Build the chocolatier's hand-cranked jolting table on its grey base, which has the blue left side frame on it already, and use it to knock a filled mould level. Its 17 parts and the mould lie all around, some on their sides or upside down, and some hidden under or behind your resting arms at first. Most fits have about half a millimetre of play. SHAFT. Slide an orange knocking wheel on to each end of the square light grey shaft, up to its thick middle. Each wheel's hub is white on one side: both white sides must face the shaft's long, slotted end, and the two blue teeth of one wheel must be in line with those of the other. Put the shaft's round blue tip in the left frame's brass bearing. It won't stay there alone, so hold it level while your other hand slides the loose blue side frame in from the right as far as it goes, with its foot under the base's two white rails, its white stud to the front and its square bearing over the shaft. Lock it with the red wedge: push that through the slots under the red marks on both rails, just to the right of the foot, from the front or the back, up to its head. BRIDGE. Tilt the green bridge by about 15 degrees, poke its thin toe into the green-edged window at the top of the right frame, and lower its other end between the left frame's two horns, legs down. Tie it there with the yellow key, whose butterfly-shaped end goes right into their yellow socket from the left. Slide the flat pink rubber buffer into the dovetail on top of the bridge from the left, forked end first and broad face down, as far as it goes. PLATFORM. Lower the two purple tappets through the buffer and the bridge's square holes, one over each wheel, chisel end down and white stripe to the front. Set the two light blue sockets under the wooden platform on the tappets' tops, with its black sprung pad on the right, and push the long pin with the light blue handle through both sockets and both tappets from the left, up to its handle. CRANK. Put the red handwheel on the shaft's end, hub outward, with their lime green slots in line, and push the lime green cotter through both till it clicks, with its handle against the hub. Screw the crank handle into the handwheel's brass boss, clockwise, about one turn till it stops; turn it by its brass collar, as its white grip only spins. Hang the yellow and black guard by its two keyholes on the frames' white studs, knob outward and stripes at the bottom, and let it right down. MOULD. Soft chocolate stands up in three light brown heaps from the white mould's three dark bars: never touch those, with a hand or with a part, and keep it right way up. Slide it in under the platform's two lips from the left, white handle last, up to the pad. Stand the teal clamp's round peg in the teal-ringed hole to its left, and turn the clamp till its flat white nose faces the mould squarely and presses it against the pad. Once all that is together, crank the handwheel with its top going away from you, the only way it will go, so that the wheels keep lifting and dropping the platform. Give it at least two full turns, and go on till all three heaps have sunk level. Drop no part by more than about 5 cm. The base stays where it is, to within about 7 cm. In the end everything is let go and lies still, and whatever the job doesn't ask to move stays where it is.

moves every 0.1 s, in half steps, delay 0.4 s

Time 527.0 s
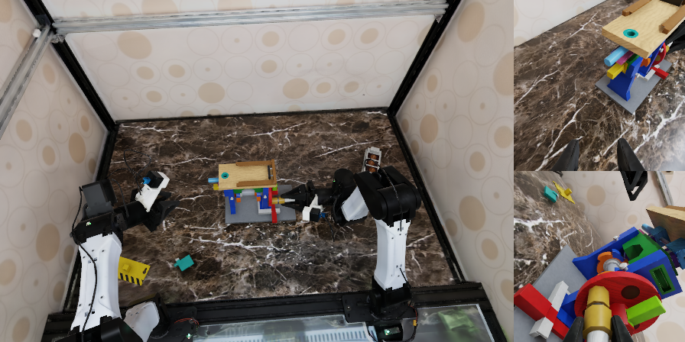C557 R518713358400504495494425566021 L443684344559552562573500431033

R494500502368506491490
R494500502368506491490
R494500502368506491490
R496500502386506492490
R496500502402506493490
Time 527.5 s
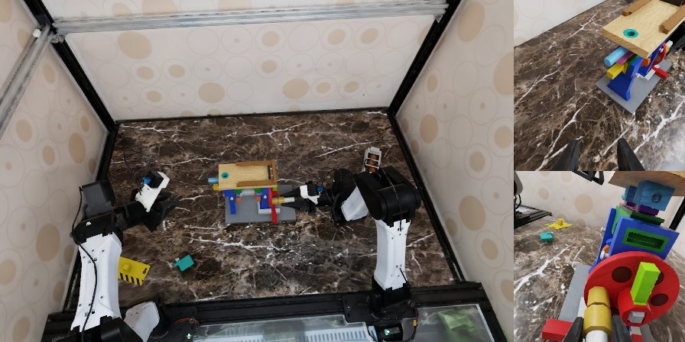C557 R518714358400505495494493600021 L443684344559552562573500431033

R496500502416506494490
R496498502422504495490
R496498502426504495490
R496498502428504495490
R496498502428504495490
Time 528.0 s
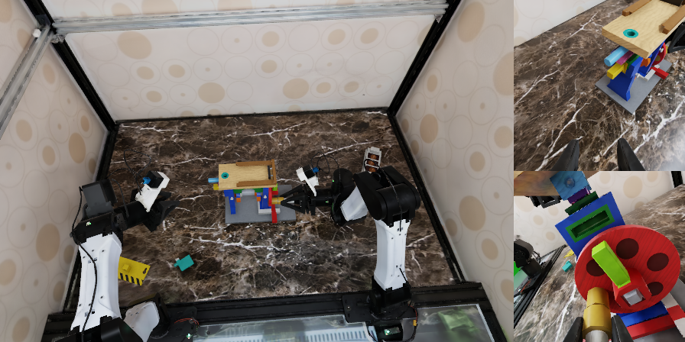C557 R517714358400505494498558582021 L443684344559552562573500431033

R496498502428504495490
R496498502430504495490
R496498502430504495490
R496500502430504495490
R496500500428506495490
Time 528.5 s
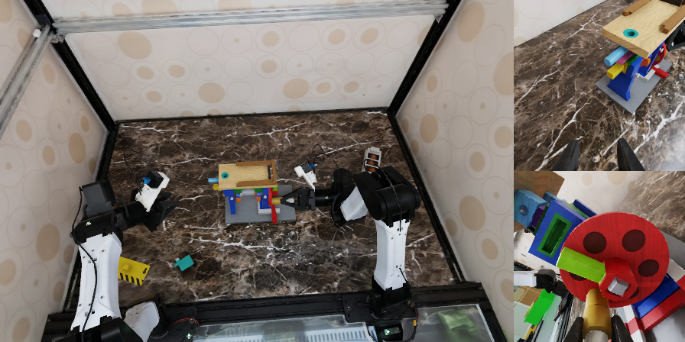C557 R517714357400505493502588548021 L443684344559552562573500431033

R496500500428506495490
R498500500430506495490
R498502500430506495490
R498506500430506493490
R498508500444504494515
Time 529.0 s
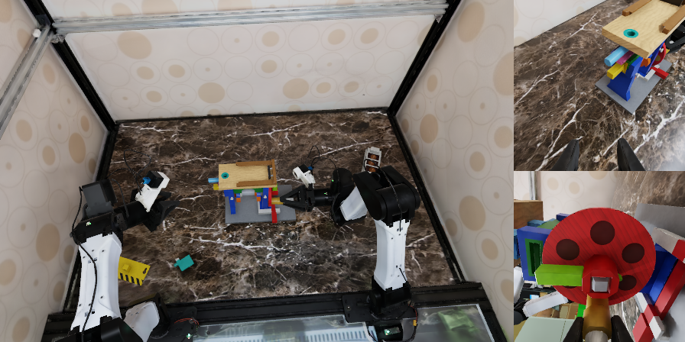C557 R517713357400505492504600504021 L443684344559552562573500431033

R498512500460504493515
R498514500472504494513
R498506500490502497500
hold
hold
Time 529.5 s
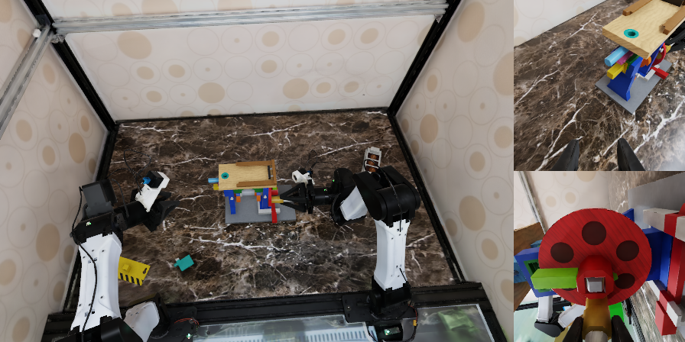C557 R517713357400505493506596474034 L443684344559552562573500431033

R498498498
R498496498
R498496498
hold
hold
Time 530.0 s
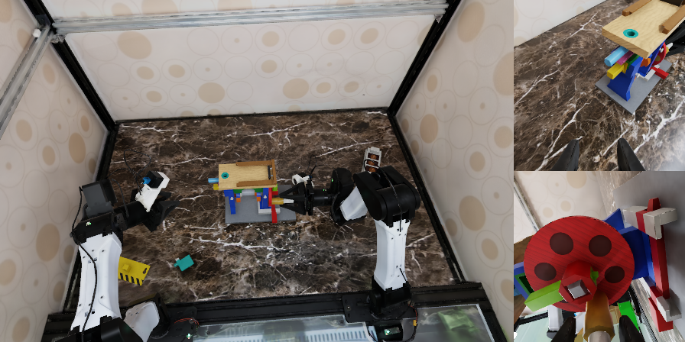C557 R517714358400506493507595468034 L443684344559552562573500431033

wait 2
R500496500
R500496500
R500496500
R500496500
R500496500
